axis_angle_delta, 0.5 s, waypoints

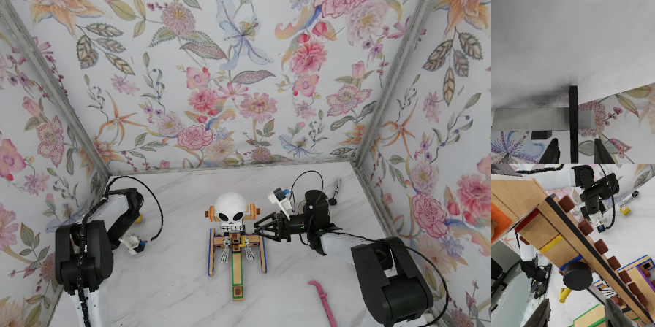R 331 -73 181, -1 100 -6, 78 -4 -63, 46. L 374 456 51, -23 69 -68, -96 -4 28, 31. Camera -60 -28 866, 70 -3 -72, -6 -100 -2

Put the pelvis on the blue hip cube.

right position: 0.0 0.1 -0.1; rotation: 0.17 -0.92 0.35 0.3; gripper: 4.6
left position: 0.2 -0.1 0.3; rotation: 0.20 -0.98 0.01 1.0; gripper: 0.0
